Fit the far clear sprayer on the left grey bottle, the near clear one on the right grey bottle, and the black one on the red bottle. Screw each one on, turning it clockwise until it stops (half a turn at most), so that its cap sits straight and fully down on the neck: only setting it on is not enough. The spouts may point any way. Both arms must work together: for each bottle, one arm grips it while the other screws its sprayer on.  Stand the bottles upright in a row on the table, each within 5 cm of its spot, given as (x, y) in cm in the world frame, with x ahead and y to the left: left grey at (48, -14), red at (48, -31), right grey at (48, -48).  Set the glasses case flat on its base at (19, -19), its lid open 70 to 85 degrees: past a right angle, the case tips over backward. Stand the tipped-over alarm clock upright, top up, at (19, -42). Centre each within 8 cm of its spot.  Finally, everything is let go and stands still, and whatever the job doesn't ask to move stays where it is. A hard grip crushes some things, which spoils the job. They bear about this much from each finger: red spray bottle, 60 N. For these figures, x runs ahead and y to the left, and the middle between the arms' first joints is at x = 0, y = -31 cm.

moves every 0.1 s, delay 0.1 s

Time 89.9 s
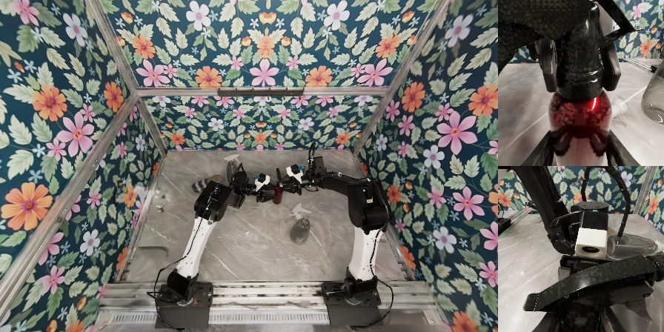C550 R531697380402520501500497600031 L533710380598501482482494402047

R504530497487504501490
R504532497487504498490 L501498501
R504534497486504496490 L501498501
R504534497486504495490 L501498501
R504534496487504495490 L501498501
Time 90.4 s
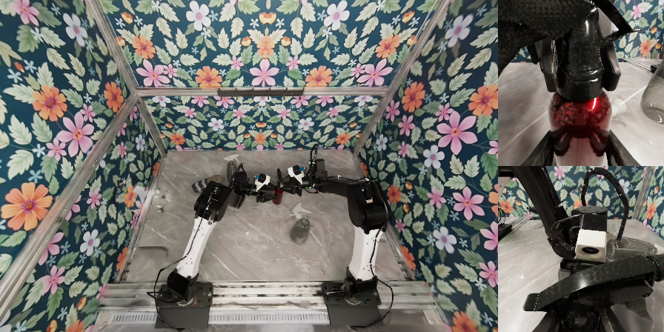C550 R531698380401515501501498600031 L533710380598502482482493402047

R504534496487504495490 L501498501
R504534496487504494490 L501498501
R504534496487504494490 L501498501
R504534496487504494490 L501498501
R504534497488504494490 L501498501
R504534496488504494490 L501498501
R504534496488504494490 L501498501
R504534496487504494490 L500498501
R504534496487504494490 L501498501
R504534496487504494490 L500498501
R504534496487504494490 L500498501
R504534497487504494490 L500498501
R504533496487504494490
R505537495487504494490 L500499501501496499490
R505542494487505495490 L499500501501492500490
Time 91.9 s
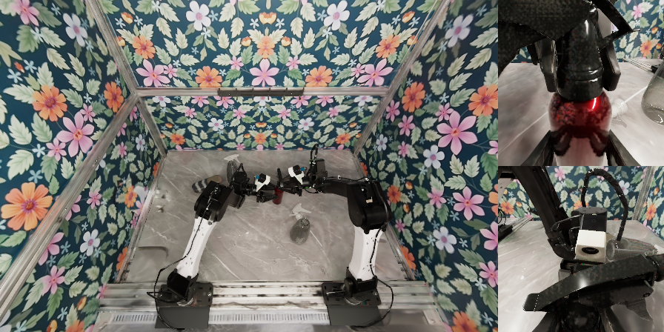C550 R531697380401514501500498600031 L533710380598502482482494402047

R506546493487505495490 L499501501500488500490
R507549493487506494490 L498500502499485500490
R507549496486507492490 L498500504497479501490
R507549497484508491490 L498500506496475501490
R507549498483508490490 L498500507496471501490
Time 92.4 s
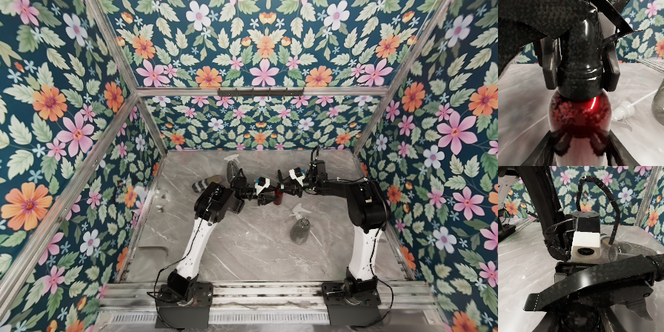C550 R531698378401511498498494600031 L533711378600501496496497400047

R507549499483509490490 L498500509497469501490
R507549499484509490490 L496500511497468501490
R506549499484509489490 L495500512497467501490
R505549499484509489490 L494501513497466501490
R504549499484509489490 L493501513497466501490
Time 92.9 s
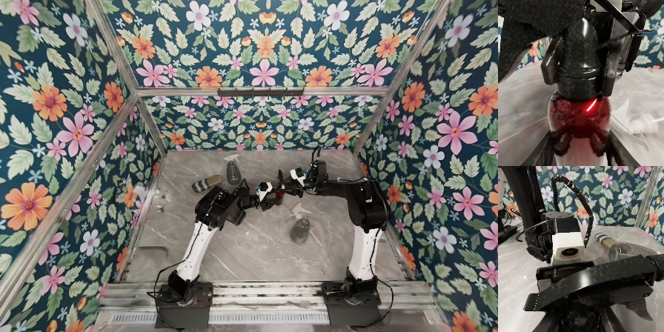C550 R532698378400509498498495600031 L535711378596501528528496404047

R504549499484509489490 L491501513498465501490
R504549499483509489490 L490501513498465501490
R503549498483508489490 L488501512498465501490
R502549498483508489490 L487501512498465501490
R501549497483508489490 L486501512497464501490
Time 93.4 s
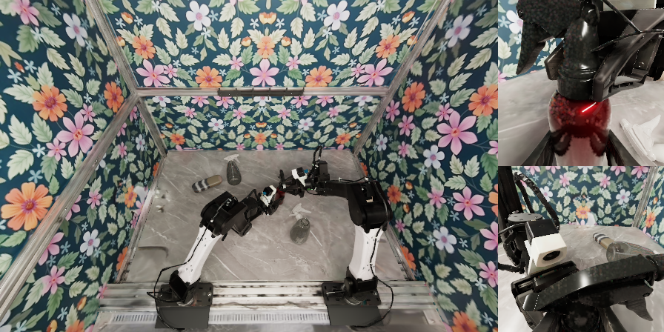C550 R533698379400509500499494600031 L536711379581501559559497419047

R501549497483508489490 L485502512497464501490
R500549496483507489490 L484501511497472501526
R500549496483507489490 L484501511498481501526
R500549496483508489490 L486503509497489501518
R500549497483508489490 L490509505496494503500
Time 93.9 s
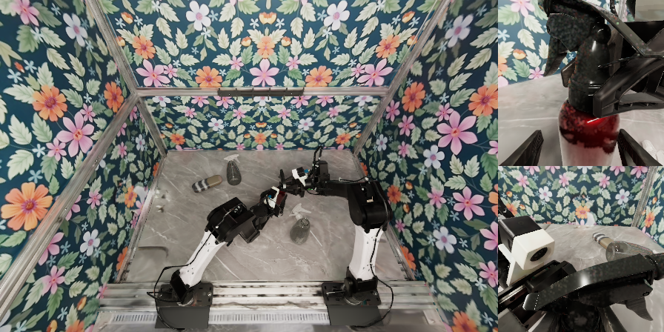C550 R533698379400509500499494600031 L535708381558498582581496442072

R500549497483508489490 L494512501495497504500
R500549497483508489490 L494513502495497504500
R500549497483508489490 L495512502495506504500
R500549496483507489490 L496511502496515504500
R500549496483507489490 L497511502496522504500
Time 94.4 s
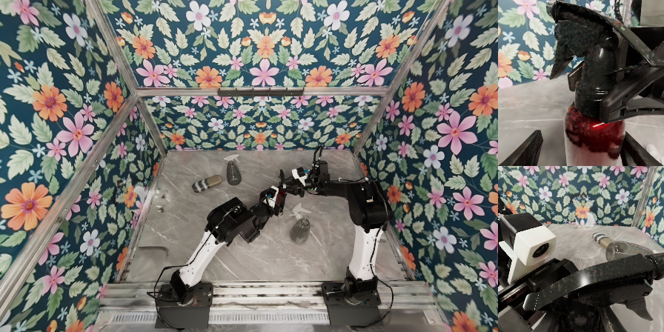C550 R533698379400509500499495600031 L535708381559498580580496441072

R500549497483508489490 L498511500496526504500
R501549497483508489490 L498511498495528504500
R502549497483508489490 L499511497495529504500
R503549497483508489490 L500511496495530504500
R503549497483508489490 L501512496495530504500
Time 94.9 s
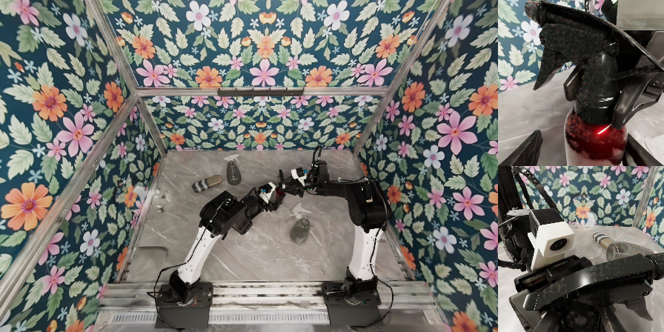C550 R533698379400510499499494600031 L535707382581497558558498419072

R503549497482508489490 L500514495494530504500
R503549497482508489490 L499518494493530505500
R503549497482508489490 L498524493492530506500
R503549496482508489490 L497531491490530507500
R503549496482508489490 L496534491489530507500
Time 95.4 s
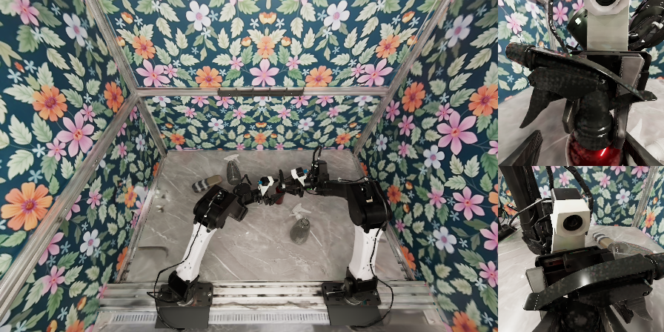C550 R533698379400510500499494600031 L536701382596494526526504404072

R503549497482508489490 L494536490488531508500
R504549497482508489490 L493537490487531509500
R504549497482508489490 L492537490486530509500
R503549496482508489490 L493536490486522509492
R503549496482508489490 L494534491486514508492
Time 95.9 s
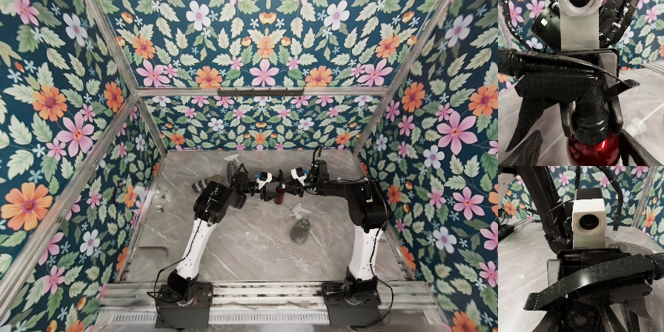C550 R533698379400510500499494600031 L536701381600496491491508401071

R503549496482508489490 L494533492485507508484
R503549496482508489490 L494533494485504507484
R503549496482508489490 L495533497485502507484
R503549496482508489490 L495532500485500507484
R503549496482508489490 L495532502486499507484
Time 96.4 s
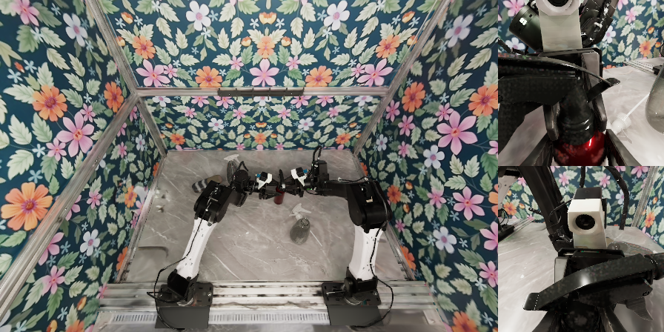C550 R533698379400510500499494600031 L536702379598498481481508402048

R503549496482508489490 L495532503486499507484
R503549496482508489490 L495532503486499507492
R503549496482508489490 L495532503485499507492
R503548496482510490490 L495532503485492506492
R503548495481512490490 L495532504485485506490
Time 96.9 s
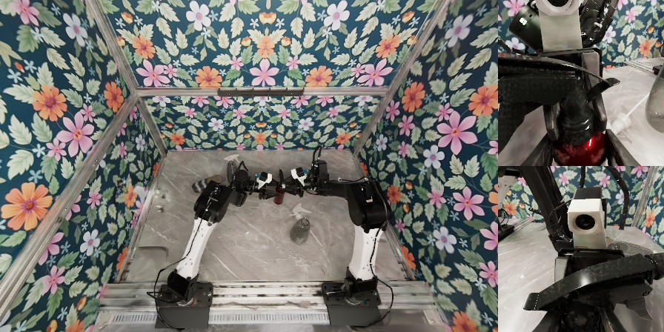C550 R533698379400510500499494600031 L536702379598498481481508402047

R504548495481515490490 L495532505485478505490
R504548497480516490490 L495532507484474506490
R504547499480518490490 L495532511484471505490
R504548501480519490490 L495533514484469505490
R504549502480520489490 L494533516484468505490
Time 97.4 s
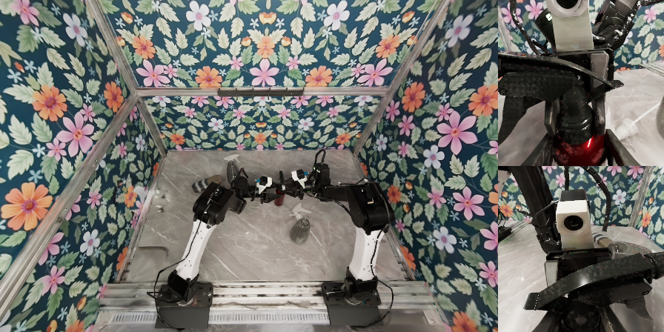C550 R532698377400509504504494600031 L536702377600495498499508400047

R504549502479520490490 L493533517483467505490
R500500500500500500490 L500500500500500500490
R500500500 L500500500500500500490
R499502502
R500506499 L501504497
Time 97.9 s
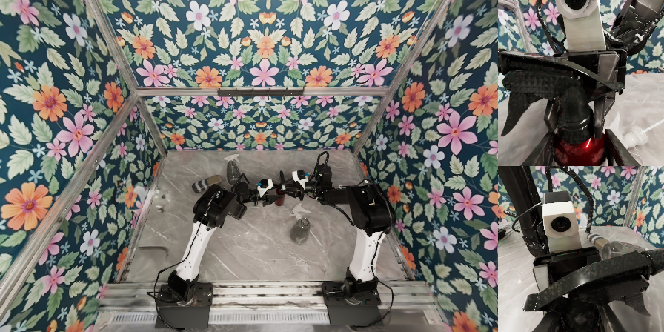C550 R533697376401509508508494600031 L536701376599493510511509401047

R500506499 L501504497
R500513498495504496490 L501504497499499501490
R501519498493506493490 L500504498499498501490
R501519498493506493490 L500504498499497501490
R501522497491507491490 L499503500499496500490
R501524498491509490490 L499501501499495500490
